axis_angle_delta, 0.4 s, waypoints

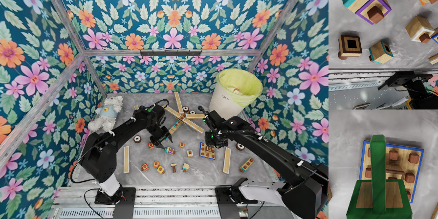R 228 -200 156, 17 -5 -98, -9 -100 4, 31. L 224 42 149, -29 -53 -79, 55 -78 32, 50. Camera -46 62 799, 62 0 -78, 0 -100 0

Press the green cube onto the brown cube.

right position: 0.3 -1.5 -5.3; rotation: 0.24 0.67 -0.70 15.6; gripper: 0.0
left gripper: 5.1
